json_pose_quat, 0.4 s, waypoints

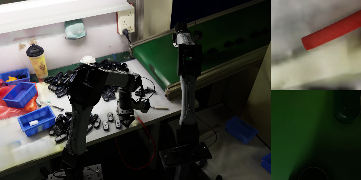R 525 -479 125, 27 -67 -69, -91 -41 4, 53. L 248 -26 15, 0 1 -100, -100 9 0, 83. Camera -576 127 935, 73 -18 -66, -24 -97 0
{"right": {"position": [0.525, -0.479, 0.125], "rotation": [0.230, 0.777, -0.492, 0.320], "gripper": 0.053}, "left": {"position": [0.248, -0.026, 0.015], "rotation": [0.003, -0.673, 0.739, 0.005], "gripper": 0.083}}

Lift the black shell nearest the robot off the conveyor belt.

{"right": {"gripper": 0.038}, "left": {"position": [0.249, -0.026, 0.015], "rotation": [0.003, -0.674, 0.739, 0.004], "gripper": 0.084}}
